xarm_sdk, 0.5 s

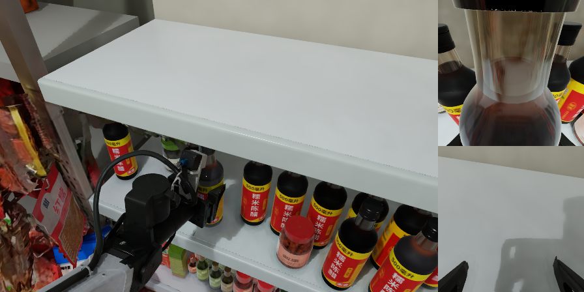R 274 -275 419, 85 -1 -52, 0 -100 1, 92. L 297 133 169, 90 -39 -20, -39 -92 0, 64. Camera -132 39 638, 76 12 -64, 16 -99 0
right.set_servo_cartesian([273.7, -275.1, 419.3, 178.4, -58.5, 1.4])
right.set_gripper_position(850)
left.set_servo_cartesian([297.2, 133.2, 168.6, -179.8, -78.7, -23.4])
left.set_gripper_position(593)

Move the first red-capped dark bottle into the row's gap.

right.set_servo_cartesian([273.7, -275.2, 419.3, 178.2, -58.6, 1.6])
left.set_servo_cartesian([344.8, 113.6, 191.2, -186.1, -83.3, -10.4])
left.set_gripper_position(212)
